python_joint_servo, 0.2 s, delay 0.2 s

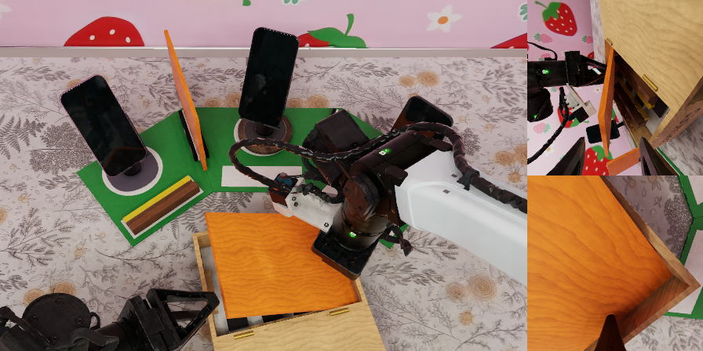R joints 34 107 78 -53 -3 -24, 305 -90 83, 8 13 -99, 85 -53 0, 0. L joints -39 51 14 13 15 105, 203 83 144, 52 -76 -39, -10 39 -91, 51. Camera 6 7 759, 53 0 -85, 0 -100 0
right.servo_j([0.593, 1.866, 1.366, -0.931, -0.055, -0.420])
right.gripper.move(0.000)
left.servo_j([-0.686, 0.890, 0.244, 0.228, 0.268, 1.829])
left.gripper.move(0.051)

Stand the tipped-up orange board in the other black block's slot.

right.servo_j([0.595, 1.874, 1.359, -0.932, -0.048, -0.420])
left.servo_j([-0.743, 1.074, 0.365, 0.261, 0.186, 1.830])
left.gripper.move(0.050)
